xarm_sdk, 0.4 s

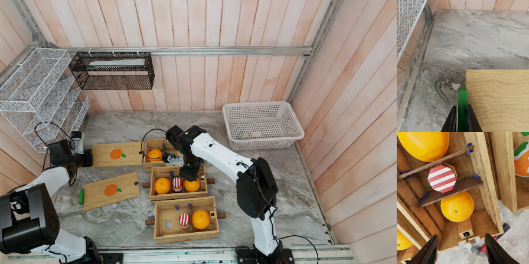R 289 -47 125, 5 -1 -100, 96 -29 5, 58. L 408 413 103, 76 6 -64, 6 -100 -2, 11. Camera -119 -62 882, 63 -1 -77, -2 -100 0
right.set_servo_cartesian([289.0, -46.6, 125.4, 177.0, -0.6, 73.0])
right.set_gripper_position(526)
left.set_servo_cartesian([407.6, 413.3, 103.2, -178.1, -50.1, 2.1])
left.set_gripper_position(98)

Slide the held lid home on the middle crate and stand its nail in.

right.set_servo_cartesian([291.3, -61.7, 152.6, 173.4, -9.3, 42.2])
right.set_gripper_position(370)
left.set_servo_cartesian([407.6, 413.2, 103.4, -178.2, -50.2, 2.2])
left.set_gripper_position(40)
